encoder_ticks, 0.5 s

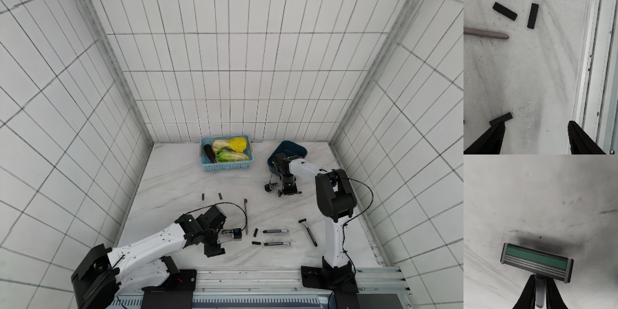R joints 24 123 87 -58 14 -73, 378 -227 15, 2 -24 -97, 100 2 1, 11. L joints -51 63 36 -43 13 32, 112 104 80, 3 -40 -91, -100 -9 0, 62. Camera -118 61 892, 65 0 -76, 0 -100 -1
2316,3444,3041,1389,2208,1216,11,1466,2762,2453,1562,2197,2407,62

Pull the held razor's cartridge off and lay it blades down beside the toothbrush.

2275,3306,2962,1407,2110,1226,0,1498,2825,2424,1810,2294,2304,62
